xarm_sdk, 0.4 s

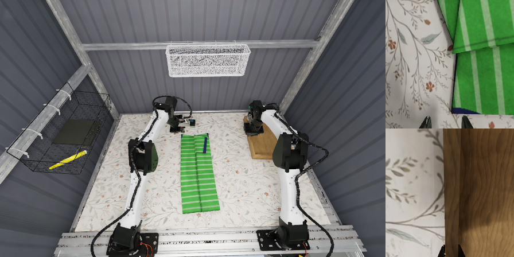R 521 -291 30, 17 -1 -98, -6 -100 0, 8. L 541 108 71, 21 -42 -88, -95 12 -28, 28. Camera -54 60 794, 64 -1 -77, -2 -100 -1
right.set_servo_cartesian([521.4, -291.5, 30.1, -180.0, -10.1, -3.4])
right.set_gripper_position(73)
left.set_servo_cartesian([540.6, 107.8, 71.3, -162.4, -22.3, -103.9])
left.set_gripper_position(254)

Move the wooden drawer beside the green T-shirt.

right.set_servo_cartesian([521.4, -291.3, 30.4, -179.9, -10.0, -3.4])
right.set_gripper_position(0)
left.set_servo_cartesian([535.4, 110.3, 61.6, -163.2, -19.0, -107.6])
left.set_gripper_position(256)
